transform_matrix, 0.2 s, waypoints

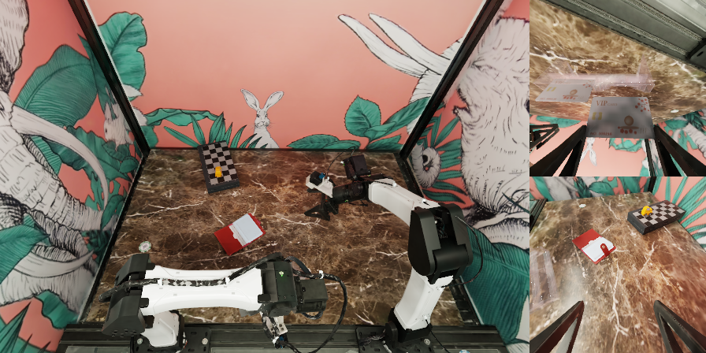R 386 -95 128, 14 79 -60, 98 -19 -2, 92. L 93 65 170, 40 13 -91, -36 93 -2, 84. Camera -124 67 878, 64 -1 -77, 0 -100 2
right matrix: 0.129 0.981 0.143 0.386 0.583 -0.192 0.790 -0.095 0.802 -0.018 -0.597 0.128; gripper: 0.092
left matrix: -0.845 -0.355 0.399 0.093 -0.330 0.934 0.134 0.065 -0.421 -0.019 -0.907 0.170; gripper: 0.084

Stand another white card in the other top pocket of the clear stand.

right matrix: 0.126 0.981 0.144 0.387 0.581 -0.191 0.791 -0.095 0.804 -0.016 -0.595 0.130; gripper: 0.093
left matrix: -0.846 -0.348 0.404 0.092 -0.310 0.938 0.159 0.067 -0.434 0.009 -0.901 0.170; gripper: 0.081
